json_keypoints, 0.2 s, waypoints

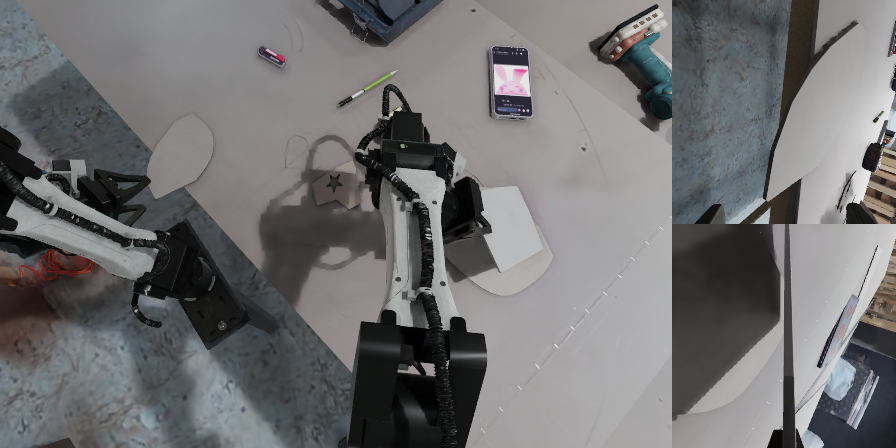R 402 23 100, 62 -55 -57, 54 -23 81, 3. L -4 409 27, 80 16 -58, 57 13 81, 63. Camera 112 -8 699, 18 26 -95, 82 -58 0
{"right": {"points": [328.4, 88.9, 167.9, 396.2, 25.9, 90.6, 408.5, 20.7, 109.1]}, "left": {"points": [-99.8, 390.5, 97.6, 19.4, 414.7, 61.0, -28.0, 403.9, -6.3]}}

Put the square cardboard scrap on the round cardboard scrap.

{"right": {"points": [325.8, 90.0, 158.8, 394.9, 27.3, 82.6, 405.7, 22.8, 98.8]}, "left": {"points": [-73.0, 392.3, 77.4, 46.2, 417.9, 42.2, -0.1, 406.6, -25.5]}}
